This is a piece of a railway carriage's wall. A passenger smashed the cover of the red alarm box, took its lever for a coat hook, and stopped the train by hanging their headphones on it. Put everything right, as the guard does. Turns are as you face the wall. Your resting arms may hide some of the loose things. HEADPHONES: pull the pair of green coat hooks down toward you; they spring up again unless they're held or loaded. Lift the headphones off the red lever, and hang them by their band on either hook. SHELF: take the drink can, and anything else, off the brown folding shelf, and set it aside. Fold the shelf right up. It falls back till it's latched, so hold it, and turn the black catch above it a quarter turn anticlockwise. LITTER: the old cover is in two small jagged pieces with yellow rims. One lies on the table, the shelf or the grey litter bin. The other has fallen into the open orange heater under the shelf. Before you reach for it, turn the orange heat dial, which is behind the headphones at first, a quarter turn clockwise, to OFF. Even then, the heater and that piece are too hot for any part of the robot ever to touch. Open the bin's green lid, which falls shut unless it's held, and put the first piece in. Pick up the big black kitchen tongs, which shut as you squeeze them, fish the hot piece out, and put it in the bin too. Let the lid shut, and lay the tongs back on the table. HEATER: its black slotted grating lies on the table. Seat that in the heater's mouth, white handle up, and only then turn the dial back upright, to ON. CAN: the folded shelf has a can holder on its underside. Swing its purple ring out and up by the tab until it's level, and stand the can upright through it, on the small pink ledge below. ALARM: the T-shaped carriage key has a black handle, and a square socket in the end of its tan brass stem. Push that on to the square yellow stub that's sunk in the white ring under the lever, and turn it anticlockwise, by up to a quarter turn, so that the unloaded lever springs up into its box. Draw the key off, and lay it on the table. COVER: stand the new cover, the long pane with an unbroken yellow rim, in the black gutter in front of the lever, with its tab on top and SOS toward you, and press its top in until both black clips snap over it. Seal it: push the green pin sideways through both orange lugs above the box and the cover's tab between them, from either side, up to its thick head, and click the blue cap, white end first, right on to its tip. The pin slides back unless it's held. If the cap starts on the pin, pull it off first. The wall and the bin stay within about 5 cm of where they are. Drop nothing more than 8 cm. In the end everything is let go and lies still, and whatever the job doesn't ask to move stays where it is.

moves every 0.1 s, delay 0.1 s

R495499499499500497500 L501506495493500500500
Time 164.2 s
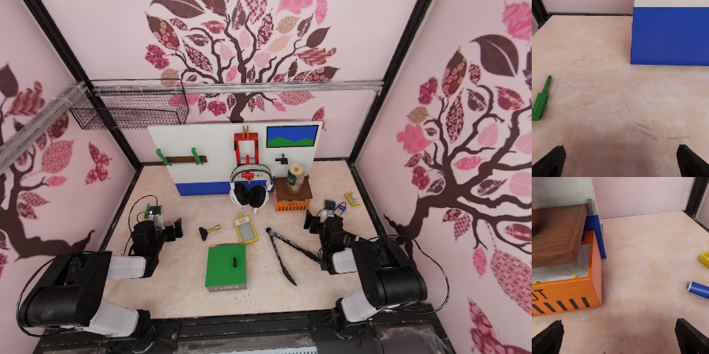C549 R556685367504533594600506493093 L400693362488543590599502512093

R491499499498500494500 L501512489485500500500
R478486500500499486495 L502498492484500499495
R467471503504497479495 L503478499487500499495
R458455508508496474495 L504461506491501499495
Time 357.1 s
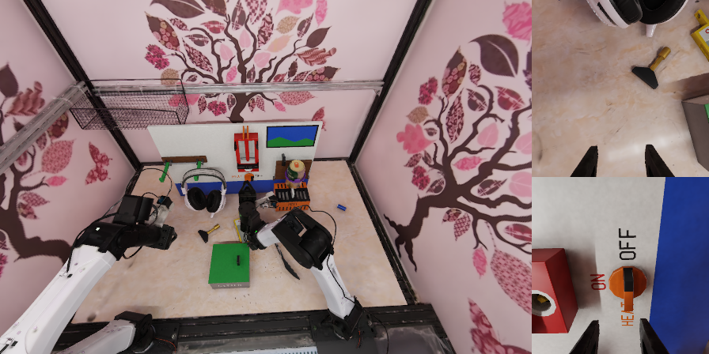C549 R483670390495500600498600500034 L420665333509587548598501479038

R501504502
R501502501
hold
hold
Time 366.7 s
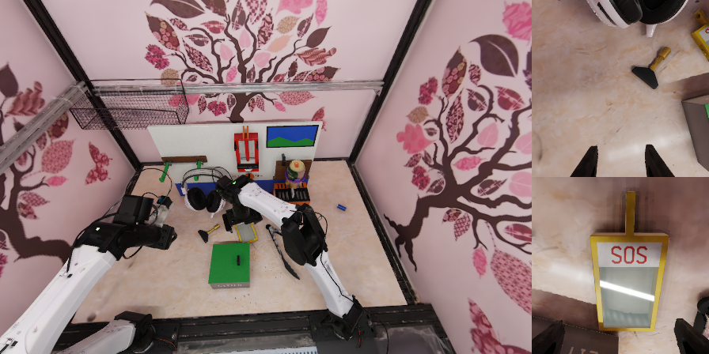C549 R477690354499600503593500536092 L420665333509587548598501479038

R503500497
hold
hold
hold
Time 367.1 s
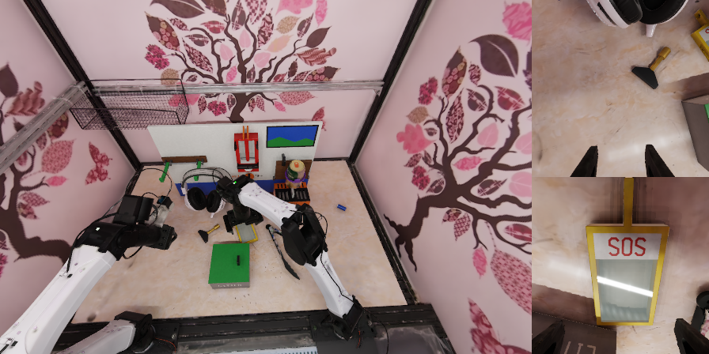C549 R478690353500600501593500536092 L420665333509587548598501479038

hold
R495508507502499501500
R492514512503499503500
R493514512503499503500
R495518511503499502500
R497519508
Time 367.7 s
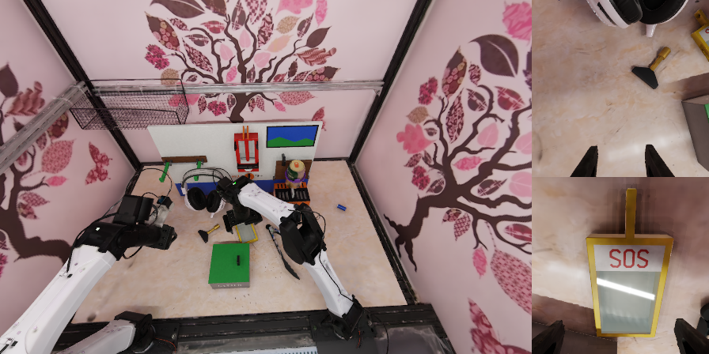C549 R477693355499600502593500536092 L420665333509587548598501479038

R499522506
R500523504
R501520503
R502517502499499499500
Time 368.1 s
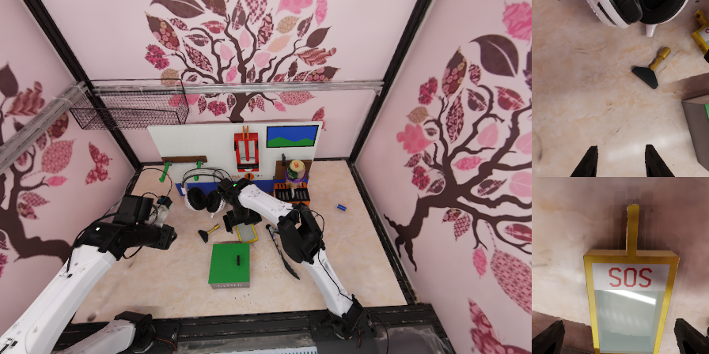C549 R477697357498600503593501537092 L420665333509587548598501479038

R503515500498499498500
R504516499498499498500
R505515498498500498500
R504511498
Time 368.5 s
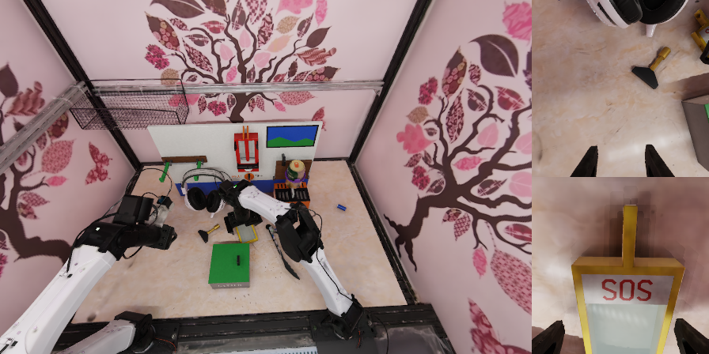C549 R477700357499600502593500537092 L420665333509587548598501479038

R503509498
R503508497
R502507497
R502507497
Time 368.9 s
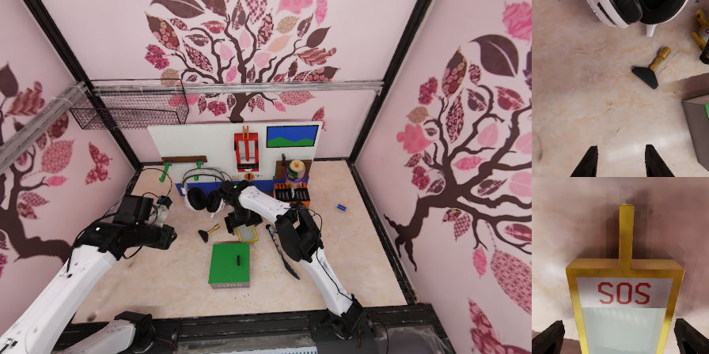C549 R478701357499600502593500537092 L420665333509587548598501479038

R502506498
R501505498
R500503499
hold
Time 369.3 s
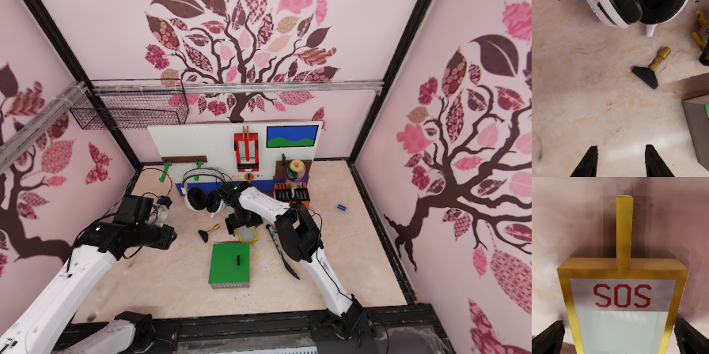C549 R478702357500600501593500537092 L420665333509587548598501479038

hold
hold
hold
R500499500499500499460
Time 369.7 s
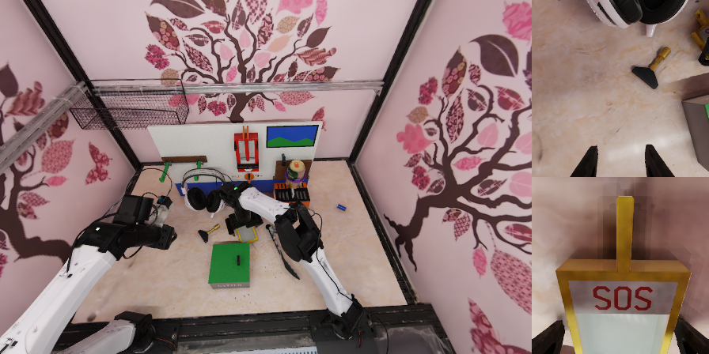C549 R478703357500600501593500537092 L420665333509587548598501479038

R500499500499500499460
R500499500500500499479
R499499501500500500483
R500499501500500500483
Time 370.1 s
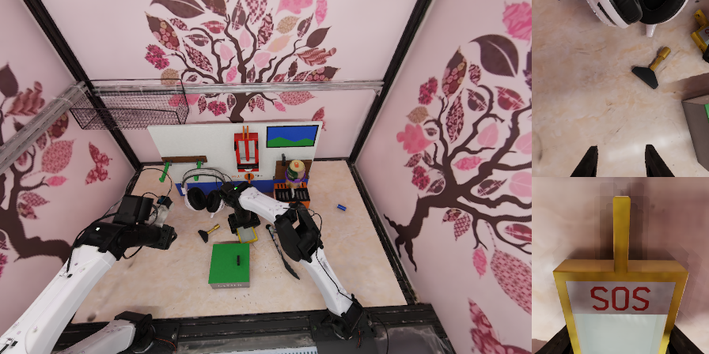C549 R478703357500600501593500537069 L420665333509587548598501479038

R500499501500500500483
R500491498 L495496516508499499500
R500483495 L490492532516497498500
R496463501508499504490 L473497547524494499500
R492445509517499509490 L460501555528492500500
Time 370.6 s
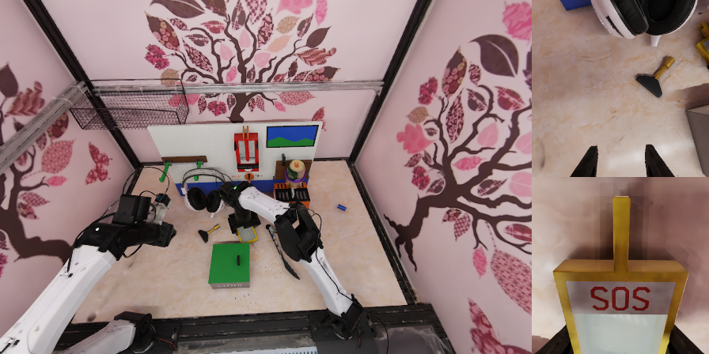C549 R478702356501600500593499537069 L418665338508584554598502482038

R490427523532497514490 L453505554528491501500
R489413536544496519490 L453503553528492502500
R494414541549495519490 L456503550527493502505
R499421544550495518490 L457504547526494502505
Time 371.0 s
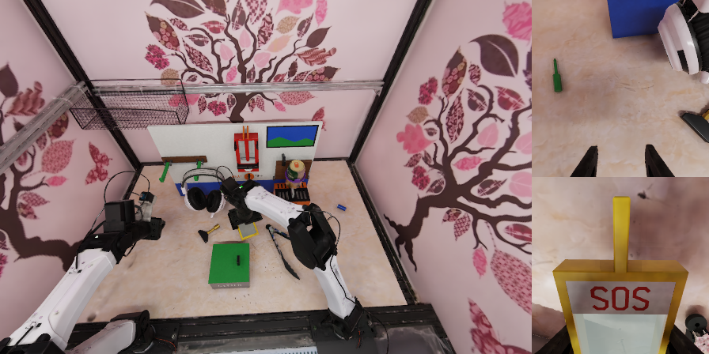C549 R479688359491597521592499539069 L401672349498571570600505497039

R503429541548496515490 L458502544525494502500
R505431539547497514490 L459499543525494503500
R504426537547498515490 L461498542525494503500
R506420535548500516490 L462497540525494503500
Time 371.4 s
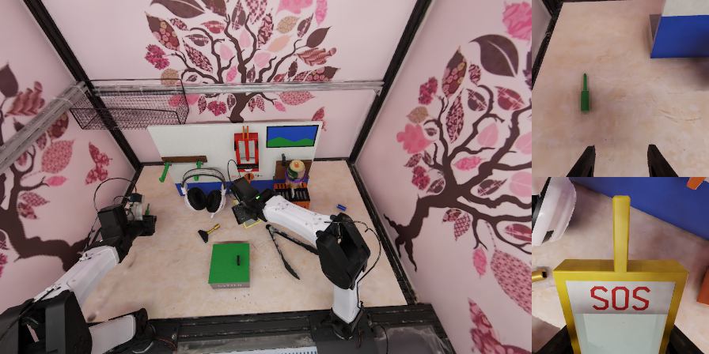C549 R482675364479582553589494545069 L387679359490560579599505509042

R506415531548502518490 L462501536522494502500
R506412527547503518490 L463505533520493501500
R505410522546505519490 L471514522512494498500
R506409517546507520490 L479523512505495496500
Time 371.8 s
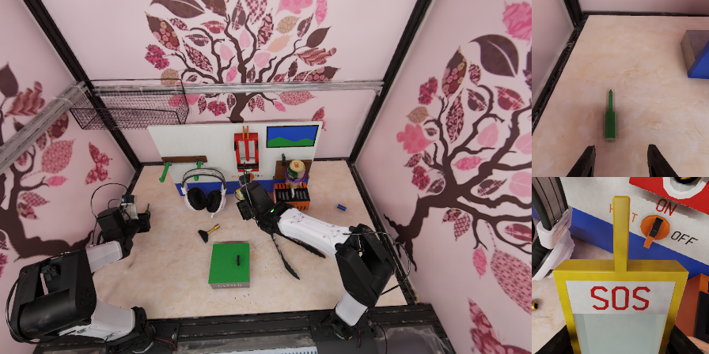C549 R485664369471558576589487544069 L374688367482551584598504518042

R507409510545510522490 L488512507504497497500
R509408505544511523490 L494501506505499499500
R507407498543512525490 L497491506506500500500
R507406493542513527490 L498491506505500500500
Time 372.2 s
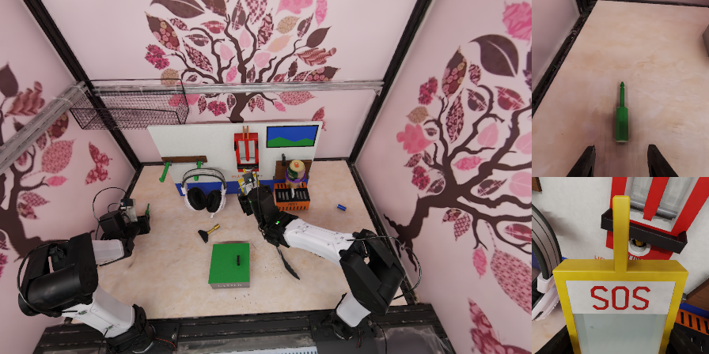C549 R486653372471530591592483534069 L371694368481551584598501522042

R510408489540515528490 L498493504504500500500
R512414486538516528490 L498493504504500500500
R514426485534516526490 L499494503503500500500
R516438484531515524490 L499496502
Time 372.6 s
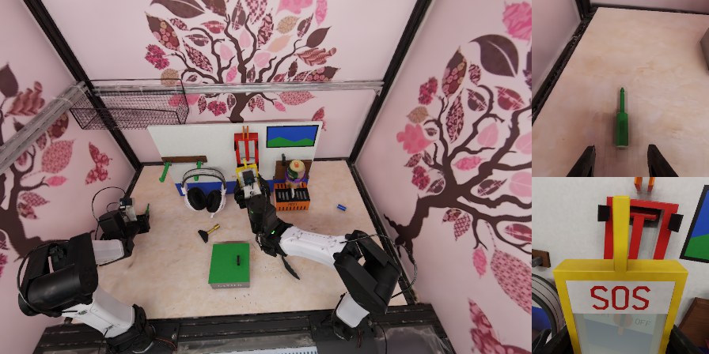C549 R484636371479496598597490521069 L371693369481549585598501522042

R511455493525514516490
R505466502520512510490
R504469515515509508490
R505466523513505509490
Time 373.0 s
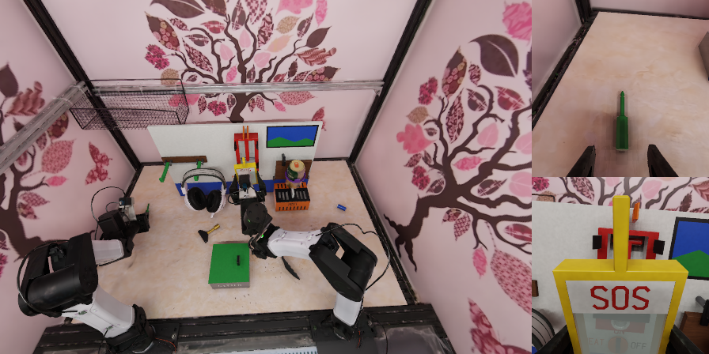C549 R482634373490480598599492508069 L371692369481548585598500522042

R510462522512503511490
R513462521512502512490
R509468509511500510490
R504472500510498509490
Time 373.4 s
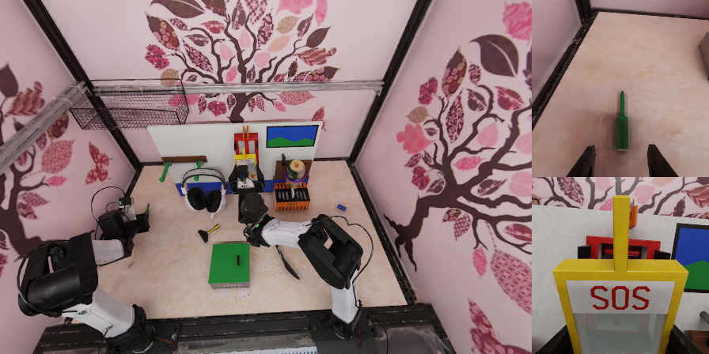C549 R483631381496477597600493502069 L371692369481548585598500522042

R503474494509497509490
R503472493509497509490
R504471493509498509490
R504472493509498509490
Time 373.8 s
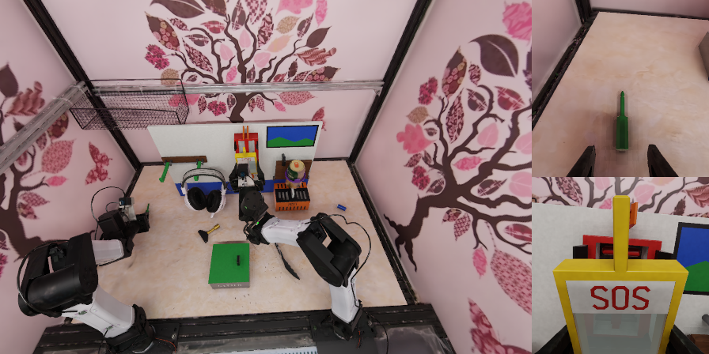C549 R483632383496476597600492502069 L371692369481548585598500522042

R505472493509498509490
R505475494507499508490
R504480495506499507490
R504485496504499505490
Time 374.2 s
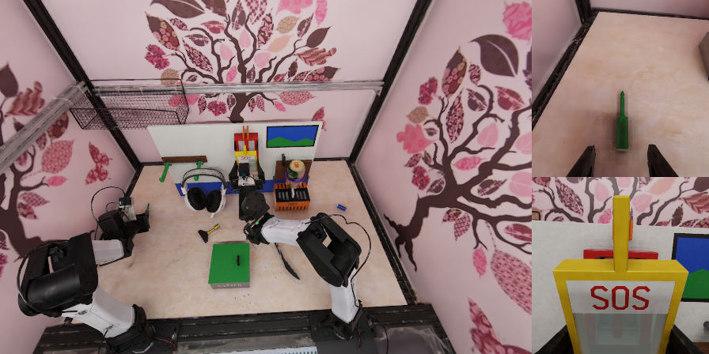C549 R483628382496471596600497503069 L371692369481548585598500522042

R503489497503500503490
R502493497
R501495498
R502498499
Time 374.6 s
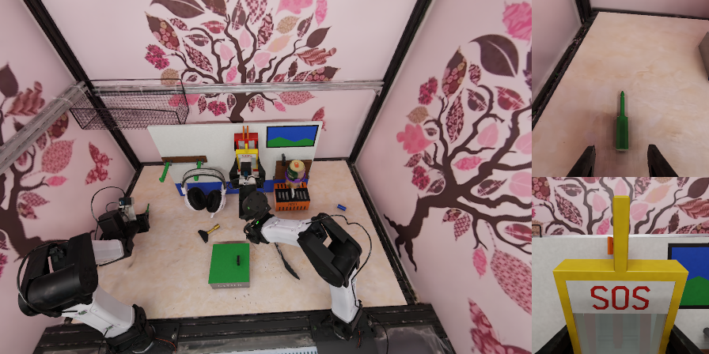C549 R484625382497468595600501504069 L371692369481548585598500522042

hold
R500502501
R500504501
R500503501
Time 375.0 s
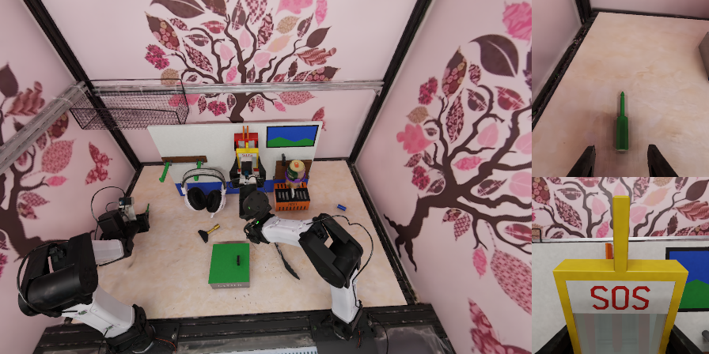C549 R484624381497467594600501504069 L370692369481548585598500522042

R499504501
R499503501
R499503501
R500503501
R500503501
R500503501
R500503501
R499504503498500499490 L498502508503501501500
R498506506498500498490 L495503515506501503500
R498505508 L495511518505501502500
R497504509 L496513517504502502500
R497505510498499499490 L498510515504502502500
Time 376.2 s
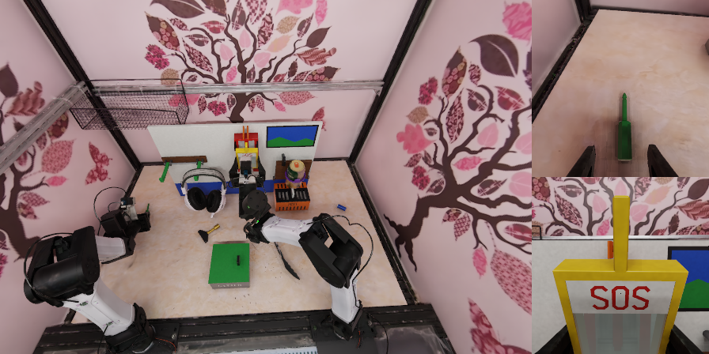C549 R484624382497468595600500503069 L369696372481548586598500522042

R496508510 L499506514504502502500
R495510509498498498490 L501506510503502501500
R495510508 L502506507
R494510507 L503507505501502500500
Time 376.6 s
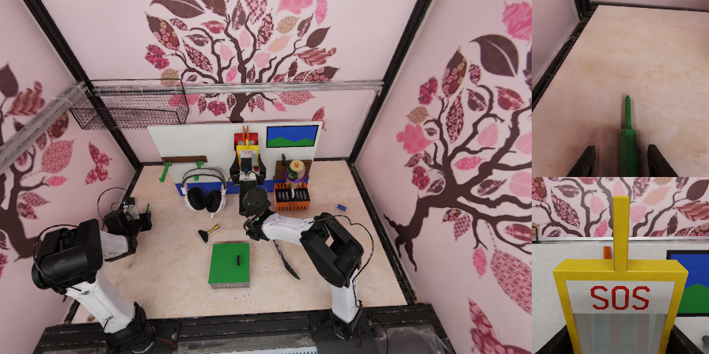C549 R485623383498469595600500503069 L368700375480547586598501522042

R494509507 L504507504
R494509507 L504508505500502500500
R494510507 L504509504
R495511507 L504507504
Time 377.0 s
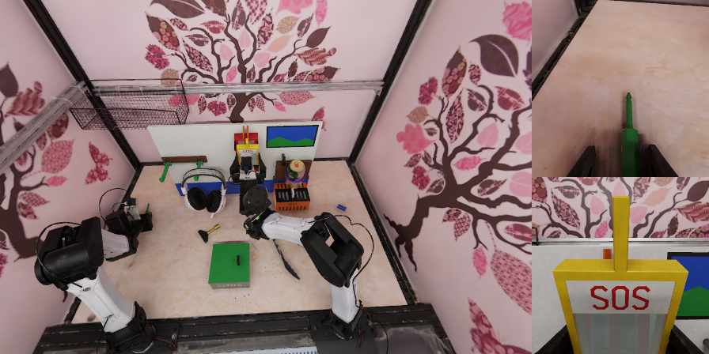C549 R485622384497468595600500503069 L368702375481548586598500522042

R494512506 L504504502
R494512506 L504501503
R494512505 L504501502
R494511505 L504501502
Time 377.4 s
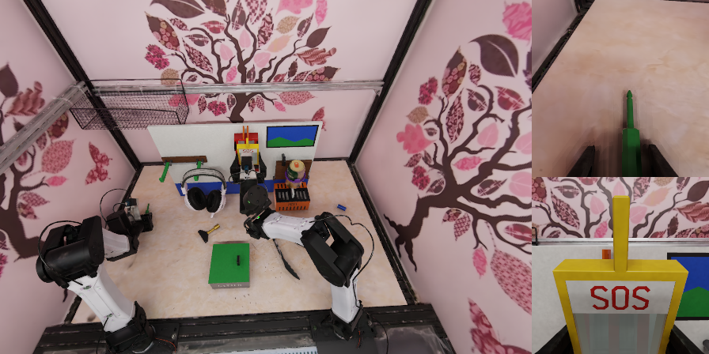C549 R485622384497468595600500503069 L368703375481548585598500522042

R495510505 L504501502
R497506503 L503501501
L502501501
L502501500
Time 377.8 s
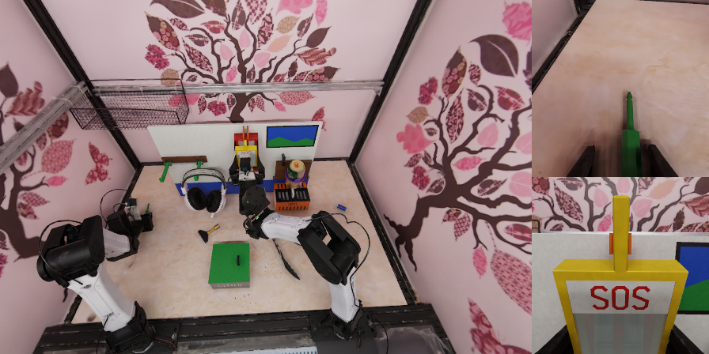C549 R483625386495470595600498505069 L367703376481547586598500522042

R500498499 L502501500
hold
L501501499
L501501499
L501501499
L501501499
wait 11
R502499502502501501490
R502498503503500502490
R501501506503500502490
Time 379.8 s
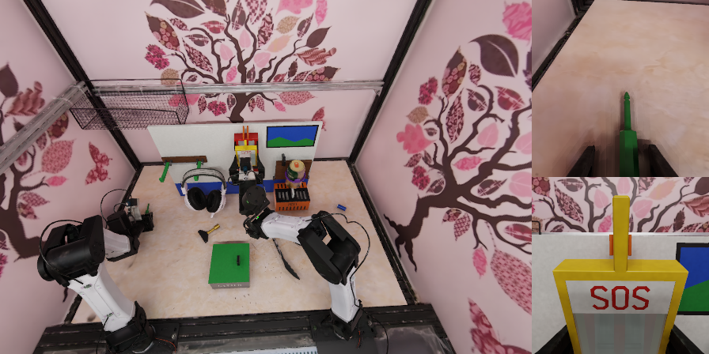C549 R483625385495469595600500505069 L368703376481547586598501521042

R500506509503500501490
R499512509
R498516507
R497516504500498498490
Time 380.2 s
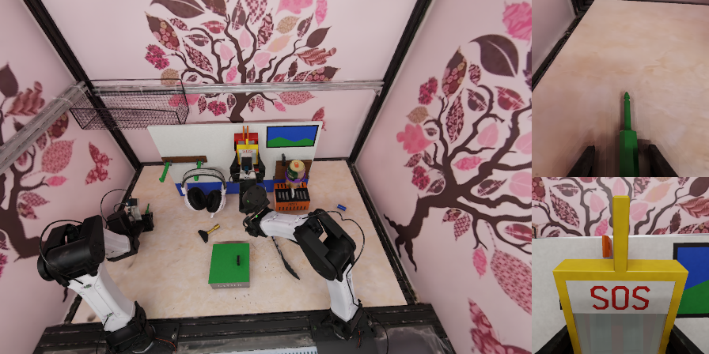C549 R484626388497467594600502503069 L368703376481547586598501521042

R496515503499498498490
R497512502499498498490
R497511502499498497490
R495519506493498494490
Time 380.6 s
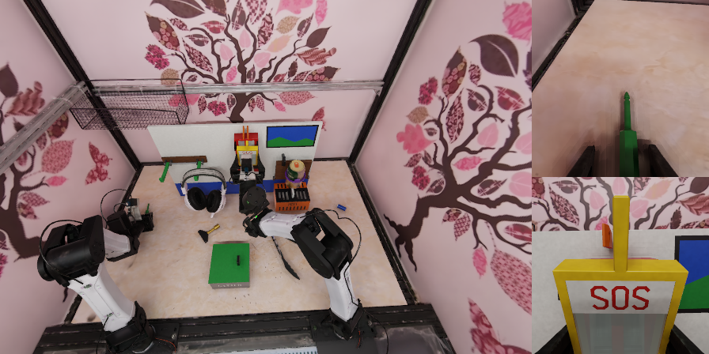C549 R484627388497466594600502503069 L368703376481547586598501521042

R492528510487498490490
R493527510487499491490
R495523509485499492490
R496524510481499492490
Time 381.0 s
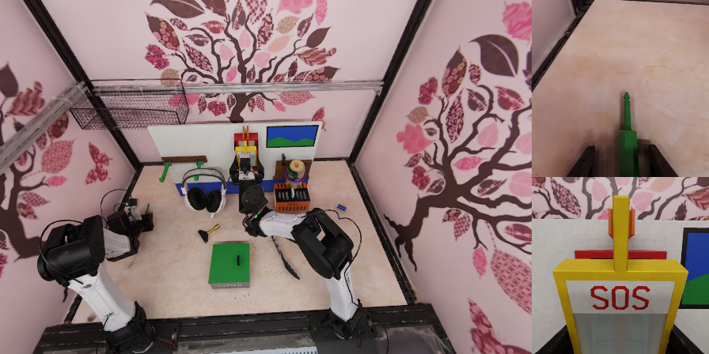C549 R483629389496471596600499504069 L368703376481547586598501521042

R497524511479499492490
R498525511478499492490
R498525510478499492490
R499526509478499492490
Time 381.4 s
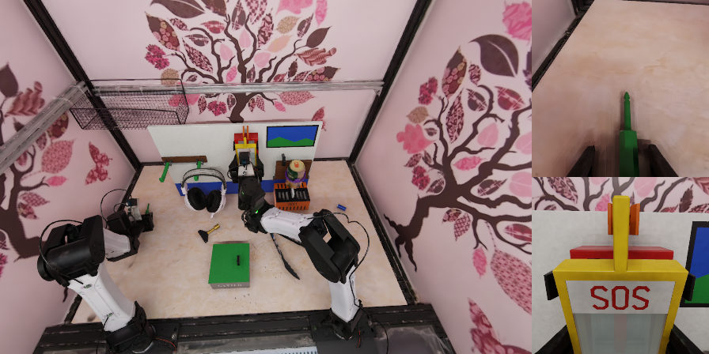C549 R482629391496482598600498504069 L368703376481547586598501521042

R500523509479499493490
R500521508480499495490
R500512507485498497490
R500502506491497501490
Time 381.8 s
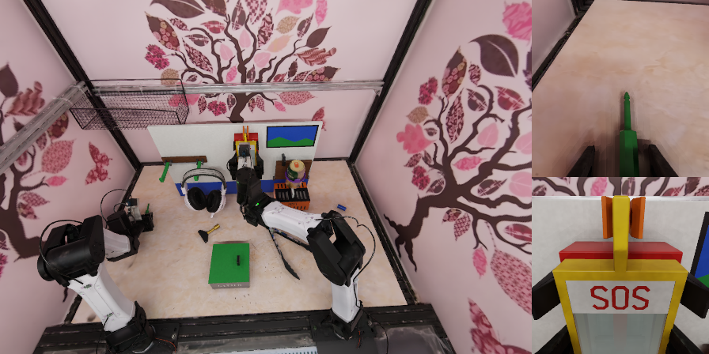C549 R483629393497494600600499503069 L368703376481547586598501521042

R500502504494497500490
R500502503496497500490
R500502503497497500490
R500502502497497500490
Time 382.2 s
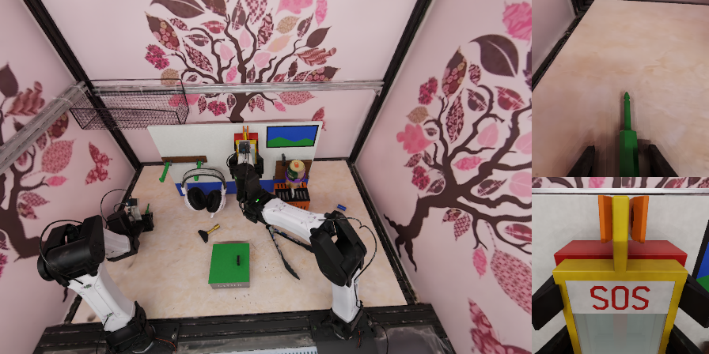C549 R482629394497500600600499503069 L368703376481547586598501521042

R500502503497497500490
R500502503497497500490
R500502503497497500490
R500502502497497500490
R500502503497497500517 L500501500499500500460
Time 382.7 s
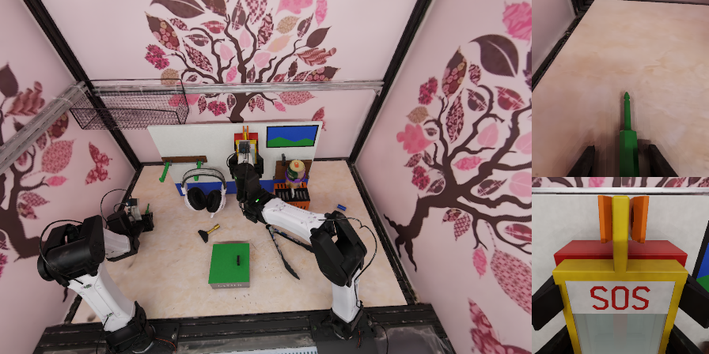C549 R482629394497500600600499503069 L368703376481547586598501521042

R500502502498497500517 L500501500499500500460
R500502502498498500513 L500501500499500499478
R500504500 L501501500500500499487
R499503498 L501501500500500499487
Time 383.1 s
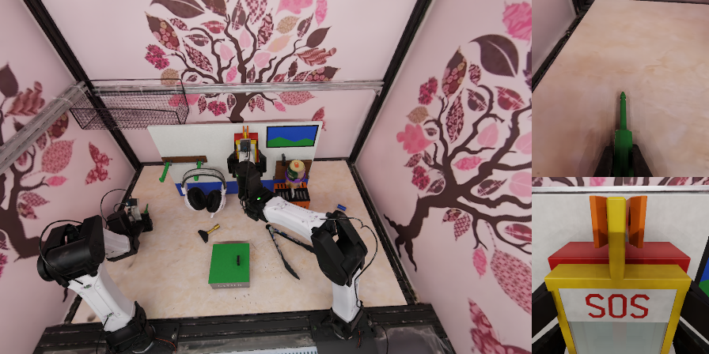C549 R483629395495501600600500505085 L368703376481547586598501521013

R500500498 L500500500500500500487
R501498490 L502501495495500498490
R503496482501501501500 L504502490491500496490
R504497466 L506482491492502497490
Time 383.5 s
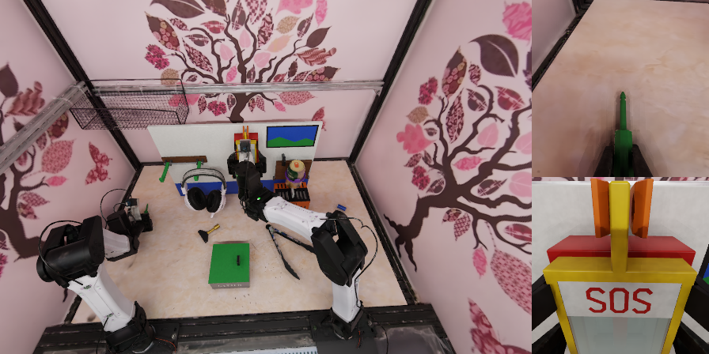C549 R483630395495503600600499505085 L368703376481548586598501521013

R504500451 L506462495495503499490
R518510452498499500495 L507437504504509504490
R533518460497498500495 L508418513512514509490
R551529473494497499490 L512414514516520513490
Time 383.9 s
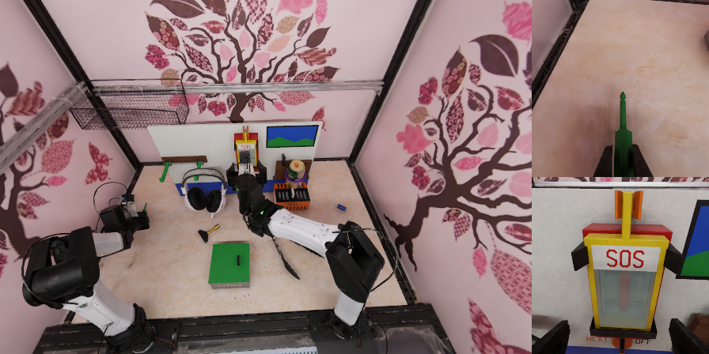C549 R484631380491505599600498510082 L371692373485553583598500518013

R559535482493496499492 L516416513517523516490
R559540486492494499489 L519417512518526518490
R556543486491491498493 L521416511519527519490
R552545486491489498493 L527416510521528521490
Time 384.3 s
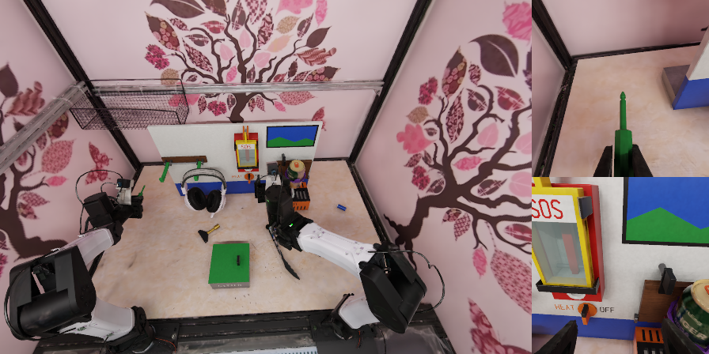C549 R506639374489512599599498511068 L376668377498540592599512497013

R550545486490488497500 L534416509522529522490
R548546488490488497494 L541420507523530523490
R547546490490487496495 L547422507523531523490
R547548493490486496494 L544435505521527520490
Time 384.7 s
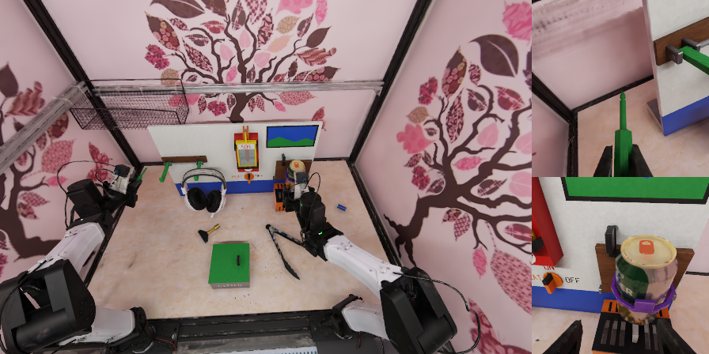C549 R527650372485521597599499516061 L385646380517525595591532475013

R547550494490485495500 L538446502519522517490
R545551496489484495495 L531458500515517514490
R543552497489483495500 L528463500514515512490
R541557499486482496494 L537458500515518514490
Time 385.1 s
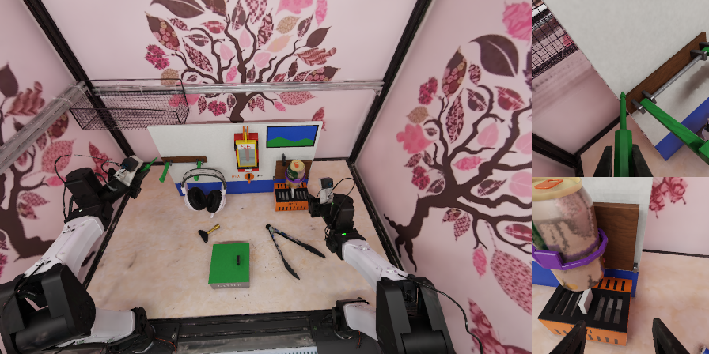C549 R550662373481531593598499520054 L396635382534518592579548462013

R541559499486482497500 L546454500517522516490
R540554501486482499500 L559453500519526518490
R540548503488482499500 L566457499520528519490
R539543506490483499500 L569468500519528520490
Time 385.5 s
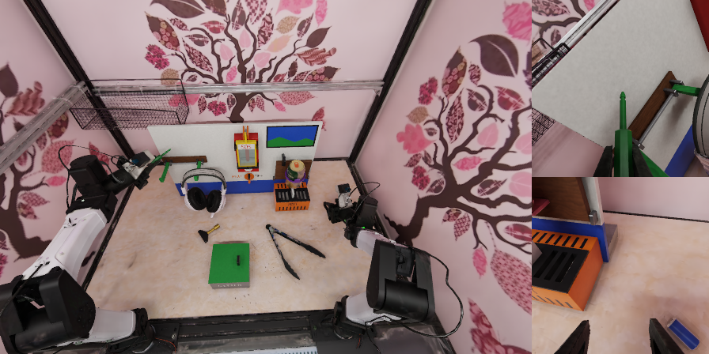C549 R569679375474546585596503528049 L412623382552513585561564453013

R538542506491483498500 L569478501517527519490
R529532507495485496500 L568484502516525519490
R521522506500487495500 L569487501515525518490
R505515501501490497500 L567488501517523518490
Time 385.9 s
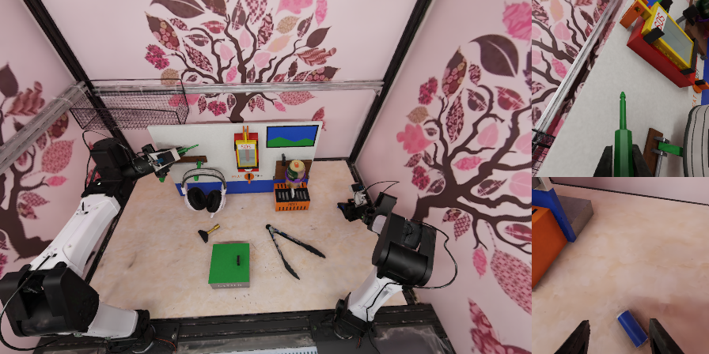C549 R586687380469551580593501536049 L436615382572513568533580450013

R496513497500492499500 L566488501517523517490
R491514495498494501500 L550488503518517513490
R492514495497495501500 L536487504517513510490
R492514496497496502500 L518492504513507505490
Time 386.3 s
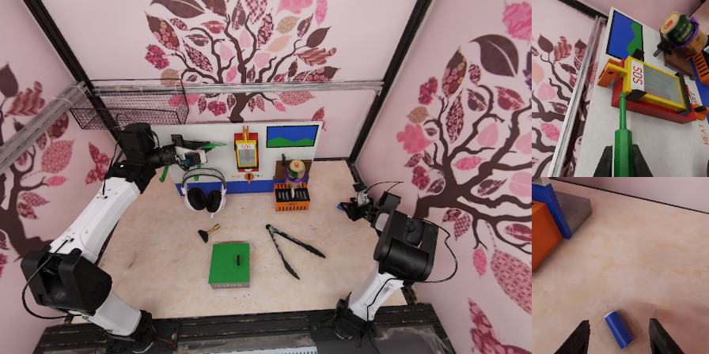C549 R588687381467550580592497540049 L458611381584516552508590458013

R493513496497496502500 L506493505509504503490
R494512496498497502500 L502495505506502501490
R496508497 L501495505504502500490
R498504498 L502495505504502499490
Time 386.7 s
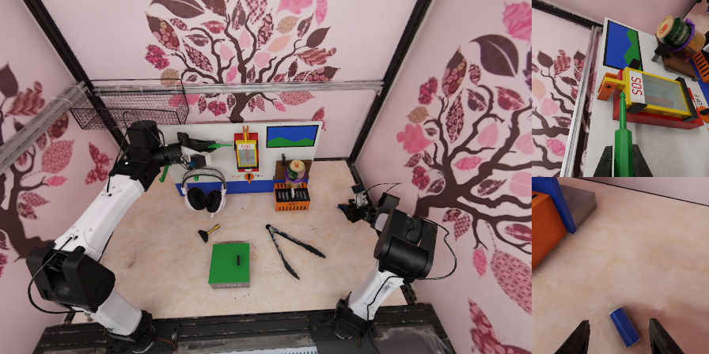C549 R587690380464552578590499543049 L461610381585517550503593463013

R498502498 L501495505504502499490
R499502499 L501495504503501499490
R499503499 L500494503503501499490
R500503498 L500493502503500499490
